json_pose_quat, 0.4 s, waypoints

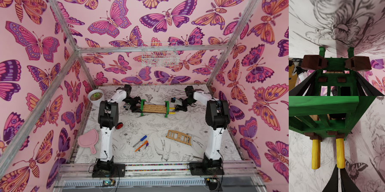R 423 -188 42, 4 52 -85, 99 -13 -3, 7. L 432 98 67, -7 -71 -70, 99 -10 0, 80. Camera -125 71 887, 64 0 -77, -2 -100 -2
{"right": {"position": [0.423, -0.188, 0.042], "rotation": [0.190, -0.725, -0.633, -0.194], "gripper": 0.007}, "left": {"position": [0.432, 0.098, 0.067], "rotation": [0.258, 0.684, 0.619, -0.287], "gripper": 0.080}}

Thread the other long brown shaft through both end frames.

{"right": {"position": [0.423, -0.201, 0.057], "rotation": [0.189, -0.724, -0.634, -0.198], "gripper": 0.047}, "left": {"position": [0.431, 0.098, 0.067], "gripper": 0.092}}
